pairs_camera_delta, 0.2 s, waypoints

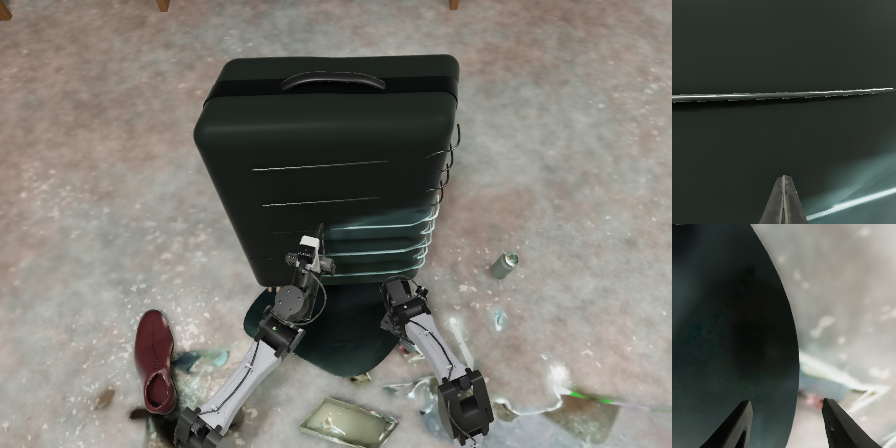R 183 291 1400, 7 32 95, 85 48 -23, 52. L -33 12 1089, 25 -94 23, 97 23 -13, 0. Camera 1436, -1 -46 -89

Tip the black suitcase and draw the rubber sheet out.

R: position x=+5 y=+6 z=-1 rotation rx=-0.4 ry=+1.6 rz=-0.6 grip=-1 | L: position x=+0 y=-6 z=-9 rotation rx=+1.6 ry=+0.5 rz=+0.6
